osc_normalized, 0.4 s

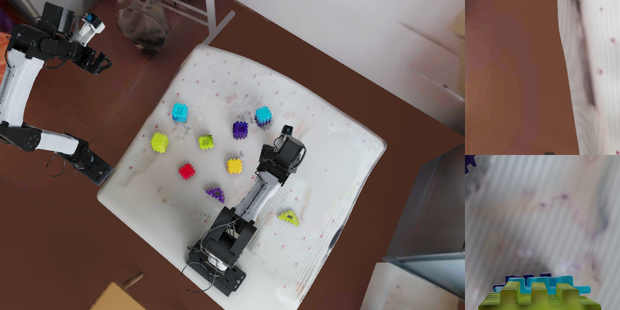R 422 -265 110, 53 20 -82, 35 -94 0, 81. L 274 352 315, 48 0 -87, 0 -100 0, 94. Camera 30 -353 1234, 25 18 -95, 60 -80 0

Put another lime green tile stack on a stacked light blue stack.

[-0.001, 0.001, 0.210, 0.000, 0.000, 0.000, -0.74, 0.000, 0.000, 0.000, 0.000, 0.000, 0.000, -1.00]
